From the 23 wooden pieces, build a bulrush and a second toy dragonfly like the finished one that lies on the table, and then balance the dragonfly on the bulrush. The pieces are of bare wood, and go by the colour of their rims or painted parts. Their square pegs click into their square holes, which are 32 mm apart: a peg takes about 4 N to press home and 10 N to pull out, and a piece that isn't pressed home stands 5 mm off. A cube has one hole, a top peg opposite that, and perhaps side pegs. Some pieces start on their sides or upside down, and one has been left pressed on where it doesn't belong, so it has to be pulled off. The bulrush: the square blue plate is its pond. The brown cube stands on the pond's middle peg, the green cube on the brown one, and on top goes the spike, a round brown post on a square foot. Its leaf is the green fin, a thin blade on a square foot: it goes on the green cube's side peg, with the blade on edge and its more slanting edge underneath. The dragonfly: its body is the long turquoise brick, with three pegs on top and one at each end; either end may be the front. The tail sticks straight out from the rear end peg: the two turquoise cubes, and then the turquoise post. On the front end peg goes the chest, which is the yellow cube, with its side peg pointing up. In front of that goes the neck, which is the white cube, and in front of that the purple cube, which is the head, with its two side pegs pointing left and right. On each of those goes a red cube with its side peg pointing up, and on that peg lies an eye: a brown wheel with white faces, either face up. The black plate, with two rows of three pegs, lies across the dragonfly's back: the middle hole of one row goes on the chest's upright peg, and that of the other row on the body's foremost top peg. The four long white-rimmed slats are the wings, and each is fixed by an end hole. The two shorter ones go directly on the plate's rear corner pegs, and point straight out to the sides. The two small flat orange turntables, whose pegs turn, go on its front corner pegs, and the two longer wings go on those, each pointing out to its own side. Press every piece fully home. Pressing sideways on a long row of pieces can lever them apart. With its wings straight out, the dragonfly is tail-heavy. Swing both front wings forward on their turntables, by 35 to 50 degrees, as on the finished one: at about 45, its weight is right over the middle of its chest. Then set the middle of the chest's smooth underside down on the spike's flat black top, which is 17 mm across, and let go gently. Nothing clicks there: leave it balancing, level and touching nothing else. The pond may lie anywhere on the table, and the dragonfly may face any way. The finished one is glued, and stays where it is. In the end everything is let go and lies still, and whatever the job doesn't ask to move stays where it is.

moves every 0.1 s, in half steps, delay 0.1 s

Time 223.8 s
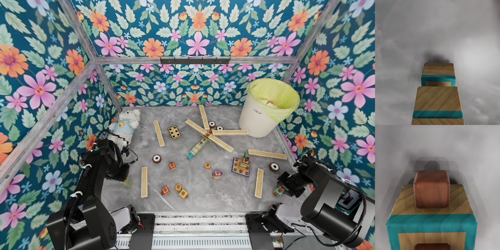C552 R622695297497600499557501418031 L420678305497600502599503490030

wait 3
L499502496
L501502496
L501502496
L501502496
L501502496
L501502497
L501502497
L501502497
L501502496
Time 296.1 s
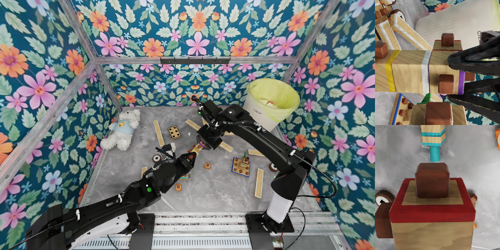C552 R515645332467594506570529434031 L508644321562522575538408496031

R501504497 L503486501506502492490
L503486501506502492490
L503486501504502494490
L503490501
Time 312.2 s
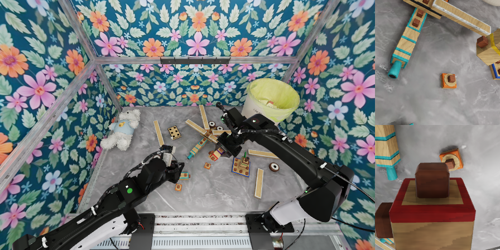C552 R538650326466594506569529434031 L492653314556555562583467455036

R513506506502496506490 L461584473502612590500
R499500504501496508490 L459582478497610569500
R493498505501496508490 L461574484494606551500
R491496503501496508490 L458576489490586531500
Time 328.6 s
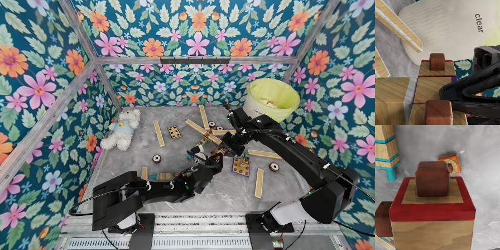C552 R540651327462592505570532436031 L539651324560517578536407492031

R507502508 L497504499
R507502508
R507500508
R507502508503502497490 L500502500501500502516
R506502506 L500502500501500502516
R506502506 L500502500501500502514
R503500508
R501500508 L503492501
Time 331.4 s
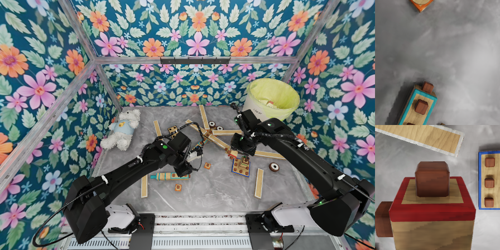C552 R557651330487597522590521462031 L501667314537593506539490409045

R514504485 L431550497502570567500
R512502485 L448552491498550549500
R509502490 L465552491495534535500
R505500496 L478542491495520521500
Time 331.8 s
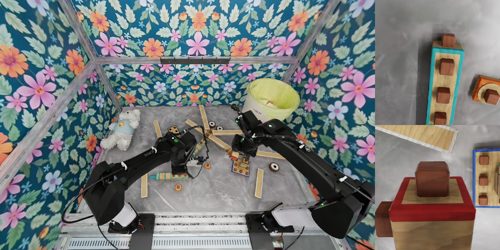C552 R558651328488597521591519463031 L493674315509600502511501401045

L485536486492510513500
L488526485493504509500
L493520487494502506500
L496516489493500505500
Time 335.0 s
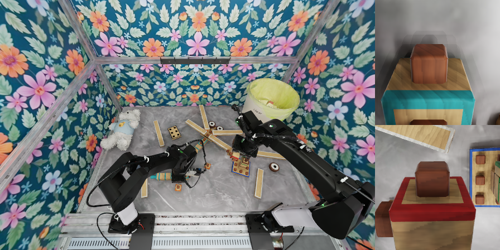C552 R559651328489597521591518463031 L489697312499600498504498400051

L502502506
L499500504
hold
hold
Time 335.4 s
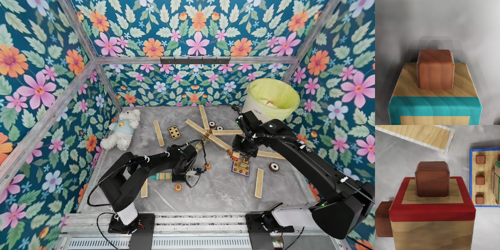C552 R559651328489597521591518463031 L490697312499600499504499400051

hold
hold
L500500500500500500460
L500500500500500500460
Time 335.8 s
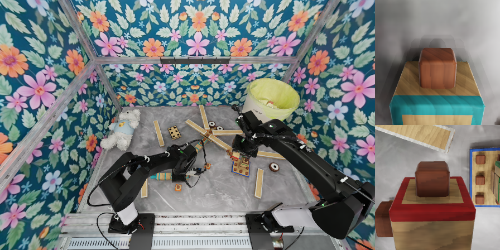C552 R559651328489597521591518463031 L490697313499600500503500400042

L500500500500500500467
L500500500500500500469
L500500500500500500469
L500500500500500500469
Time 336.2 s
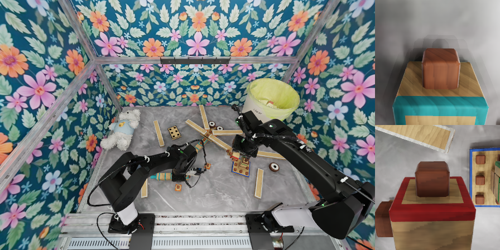C552 R559651328489597521591518463031 L490697313499600500503500400031

R502500499
R504500499501502497490
R506478498513500495490 L499500496498500501490
R509454495525500491490 L495500493497500503490
R493428479551498495490 L497478491494506500490
R470406462576494499490 L498456488493512498490
R450418441589492513490 L515418505500536481490
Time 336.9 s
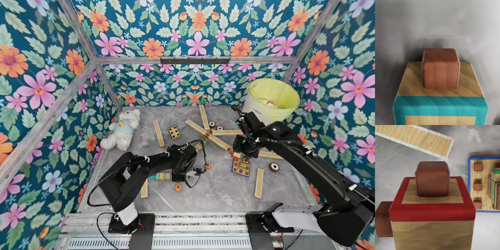C552 R558646325491594532593520468031 L489697312498600498502499400031

R445436441593496525490 L535382528509558459490
R447458446588504539490 L551350554528584440490
R446460455581508550490 L557336571543602428490
R439452453572510568490 L549342574555604434490
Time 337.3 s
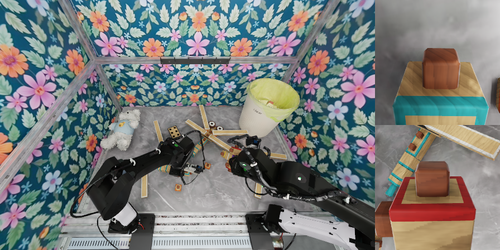C552 R548642309474573564593537495031 L493682317515599503476507403031

R433444447564508581490 L544348571564598440490
R419456437546502588490 L542360566562578453490
R409468432529496589490 L545364561558560461490
R425476467519502572490 L550386535544542470490
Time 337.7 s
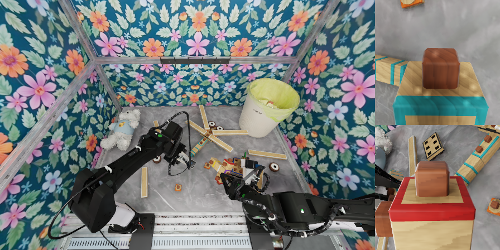C552 R535642295448542575577562519031 L496664328541590515445538425031

R442482497512506553490 L552406509534528475490
R462476524508512540490 L544430491521518482490
R475478532506510530490 L537442485516514484490
R486480526505508521490 L528450495514508485490
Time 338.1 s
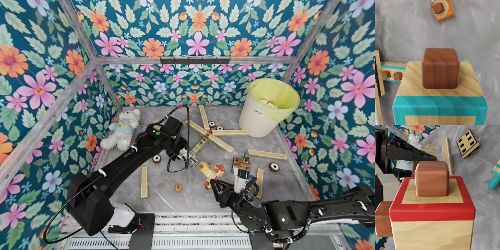C552 R526645292441528575564574523031 L500656330549585519439549438031

R491488518505504515490 L520452502512504485490
R492488507503500509490 L517454505512502485490
R494488502503498508490 L515456507510502486490
R496488501503498508490 L515458507510502486490
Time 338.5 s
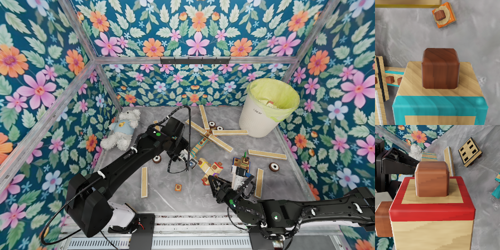C552 R524645296443524578561576521031 L502655328550585519438550440031

R497490499502498506490 L515458507510502486490
R498492501504500505490 L515460507510502486490
R500492500 L513468506507502489490
R500494500 L508482504504502492490
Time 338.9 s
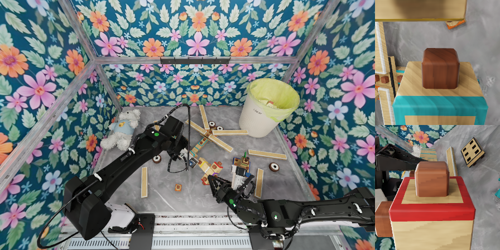C552 R524644296442523578560577522031 L503651329553582522439555442031

R502496499 L503496503
R503496501 L500504500
R503498501 L500506500
R503498503 L497506499
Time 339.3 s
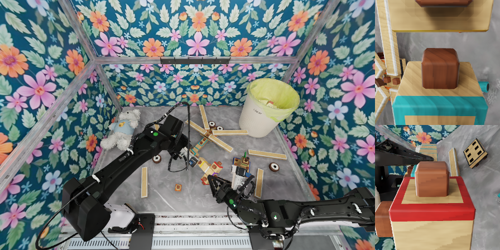C552 R524644296441522578559578523031 L504649329556580522440557444031

L498506501
L497506499
L499506498
L497506499
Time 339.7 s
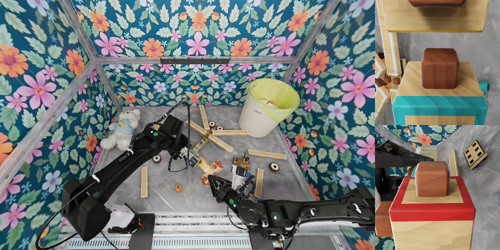C552 R524644297442521579559578522031 L504649329556580522440557444031

L497506499
L497506499
L504506501503494501490
L508504506506490500490
L508504504507488502490
L509500501507490502490
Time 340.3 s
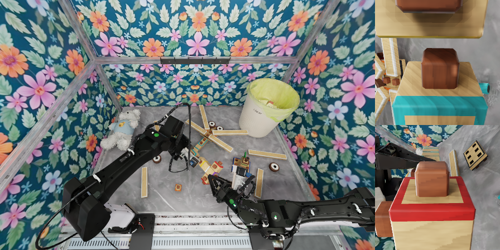C552 R524643297442521579559578522031 L505650329556580523441558443031

L503496503506490500490
L498496505504492501490
L494496506503492501490
L494496506503494501490
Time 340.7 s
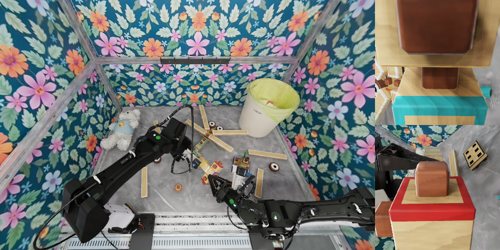C552 R524643297442521579559578522031 L507651328556579525442558444031

L494496506503494501490
L494496506503494501490
L494496506503494501490
L495496504
L497498503
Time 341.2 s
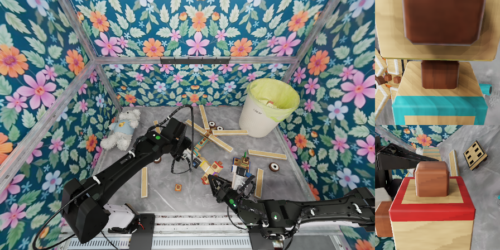C552 R524643297442521579559578522031 L506650329555579526443558443031

hold
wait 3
L509502490500504500490
L517502483500508500490
L519502481500508500490
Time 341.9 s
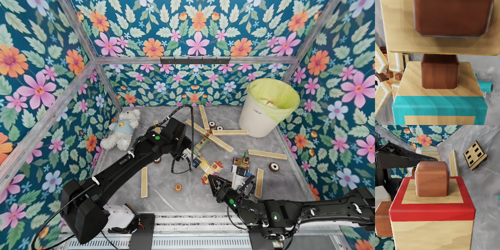C552 R524643297442521579559578522031 L506650329555579527443559443031

L517502481500508500490
L509502488
L504502494
L504500494
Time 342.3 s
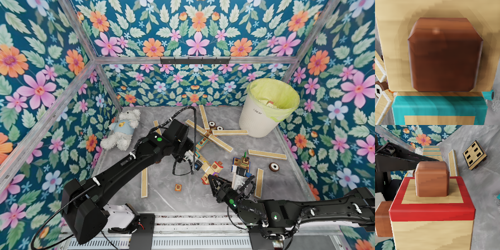C552 R524644297442522579559577522031 L508650327555579526441559445031

L504500494
L504500494
L504500494
L502500495
L502500495
L502500495
L502500495
L502500495
L502500495
L502500495
R486484509505488515490 L502500495
R476470521513478531490 L502500495
R473502537517478524490 L502500495
R471532544519484512490 L506500492
R480532533515484507490 L509500484495508498490
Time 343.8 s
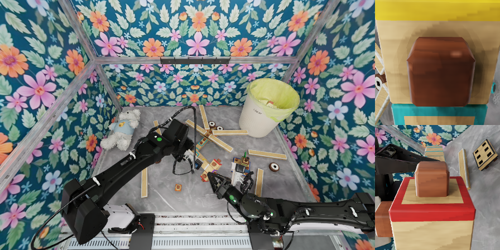C552 R523646301436514576552581528031 L506650329552580531442559444031

R488534521509482501490 L520498472489512493490
R507532514498486488490 L531496462487516488490
R517544513488492477490 L538494457484518484490
R515518514488504479490 L539494455484520484490
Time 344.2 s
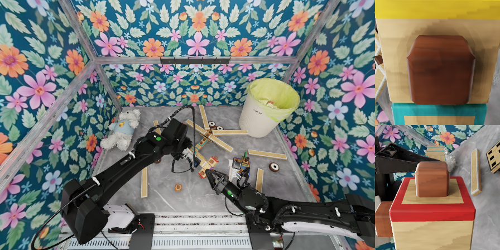C552 R522648304431508572546582535031 L503651332547581536442559444031

R512496517488516485490 L537494455484520484490
R500494511494520489490 L532496457485520486490
R490494501498518494490 L532496457485520486490
R504518511499516492490 L530496458485520486490
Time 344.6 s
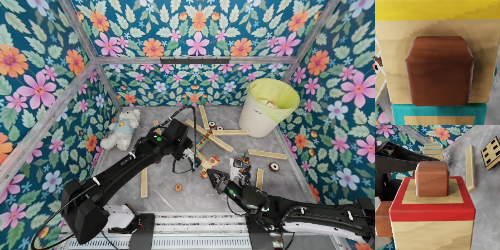C552 R523647304432513572550581532031 L504651332548581535442559443031

R519540523497514486490 L530496460487520488490
R519504487493516487490 L531494462487520486490
R516470450489518487490 L531494462487520488490
R519474451489518487490 L531494462487520488490
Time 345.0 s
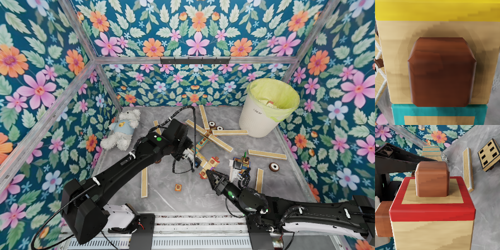C552 R523647302435514574551581529031 L505651330549581533442558443031

R520482467494512489490 L520494478492514490490
R511488490497506497490 L508494499501504496490
R505494496 L501496508
R503496501 L498498511
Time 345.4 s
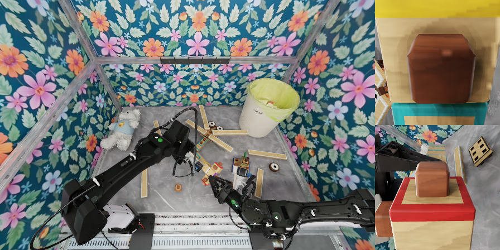C552 R525644296438519576556579525031 L509650325555580524440558444031

R503496501 L498498511
R503496501 L498498511
R503496501 L497498510
R503496501 L495500510
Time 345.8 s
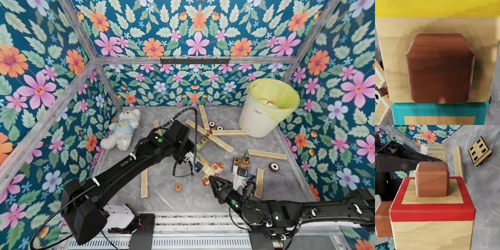C552 R525644296439520577556579524031 L509650325556579524440558445031

L495500510
L494502508
L494502508
L494502506
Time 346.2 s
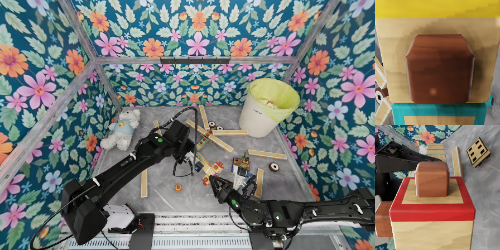C552 R525644296440520577557579524031 L509650325557579524440559446031

L494502506
L494502506
L496502506
L496502506
L496502506
L495502504
L495502504
L495502504
L495502504
L495502504
L497502503
L497502503
L497502503
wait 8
R500500500500500500522
R500500500500500500522
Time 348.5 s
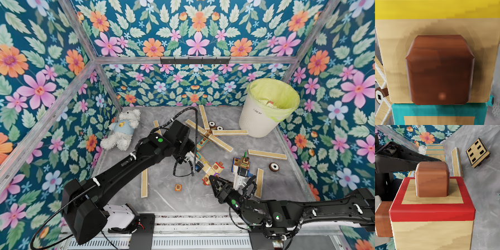C552 R525644296440520578557579523034 L509650326556579525440559446031

R498500501500500500515
R495502498 L512494492495504493490
R494502496 L515492488495504491490
R494500496 L515492488497504491490
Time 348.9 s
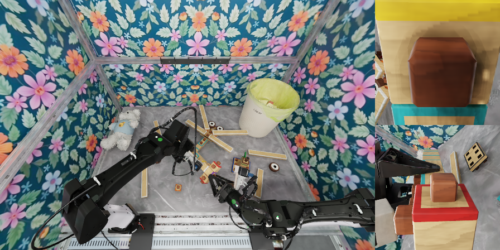C552 R526644297442520579557579523052 L507651327552581527439558445031

R494500496 L515492488497504492490
R494500496 L512492492497504492490
R495500498 L506496494496502495490
R497500497 L504498492
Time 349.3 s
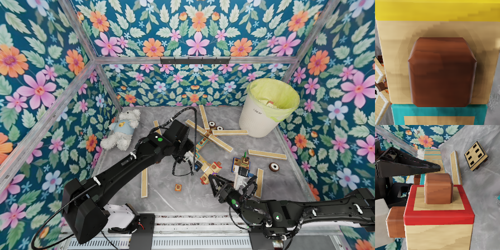C552 R526644296441520578557579523052 L508651326554580525439558445031

L476504487495502504490
L449508482493504511490
L404510481486498522490
L369510482481490530490
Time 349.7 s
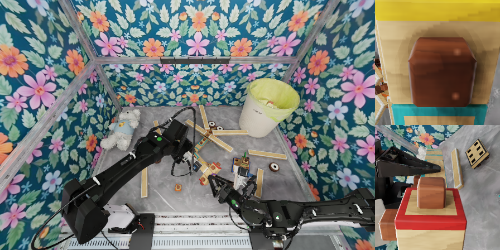C552 R525644296440520578557579523052 L505651326553582522439556444031

L372512492482482540490
L394514499486478545490
L454560478482478551490
L499612456472476554490
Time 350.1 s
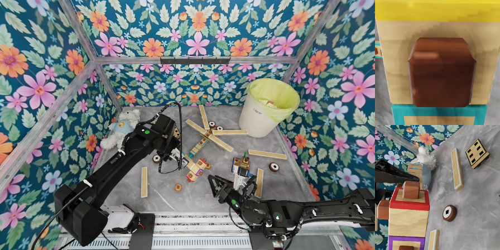C552 R525644296440520578557579523052 L490651327539589522439543434031

L528654435466478554490
L529668431467480556490
L515648446477480548490
L509626459485484541490
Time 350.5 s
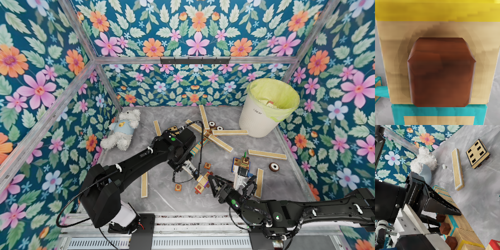C552 R525644296440520578557579523052 L498673317517598506434516426031

L497596467492488530490
L488576472495492527490
L483554481496494520490
L480540486500496517490
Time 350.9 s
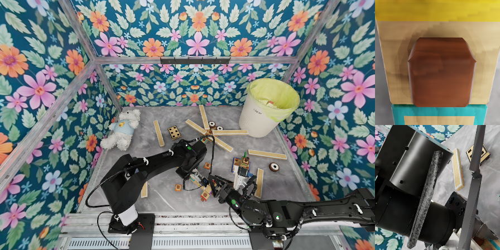C552 R525644296440520578557579523052 L503687313506600501436505423031

L475542488500498517490
L470546487500500517490
L466548487498500518490
L464546487498500518490
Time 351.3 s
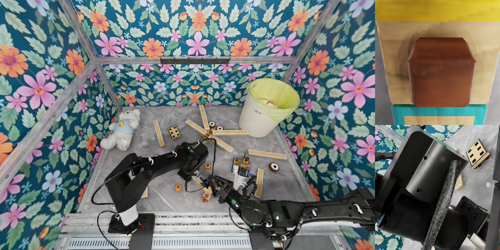C552 R525644296440520578557579523052 L504691312506600501437505422031

L466536487498502518490
L464530487498502518490
L464526487498502518490
L463522485496502518490
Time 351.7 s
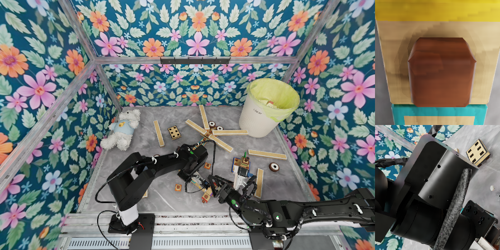C552 R525644296440520578557579523052 L504694312506600501438505422031

L463520485496502518490
L463518485496502518490
L463518485498502518490
L463516485498502518490
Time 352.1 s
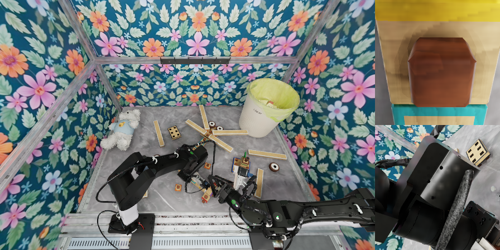C552 R525644296440520578557579523052 L504695312505600501438504422031

L468516486497502516490
L475510490496502512490
L485504493498502507490
L492500496
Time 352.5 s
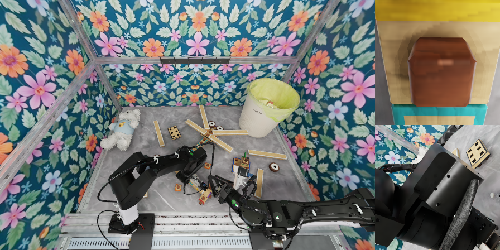C552 R525644296440520578557579523052 L500697311499600500437500422031

L497500497
hold
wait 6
L503498501
hold
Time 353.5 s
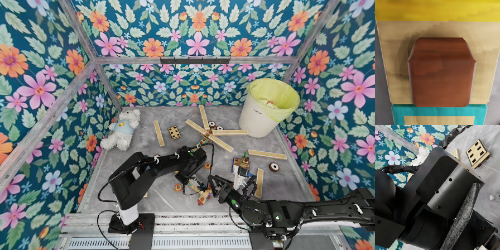C552 R525644296440520578557579523052 L499697310498600500437498422031

R500500500500500500538 L503498501499500498521
R500500500499500498538 L503498501499500498521
R500500500500500500520 L503498501499500498519
hold
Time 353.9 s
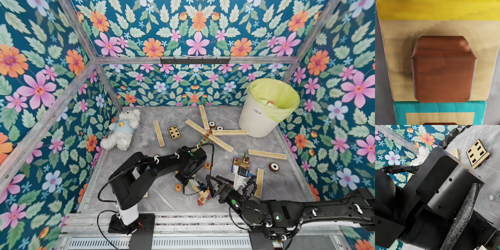C552 R525644296440520578557579523089 L499697310498600500437498423051

hold
hold
L499498498498500501500
L494498496499500503500
R503504503501502497500 L490476491496498506500
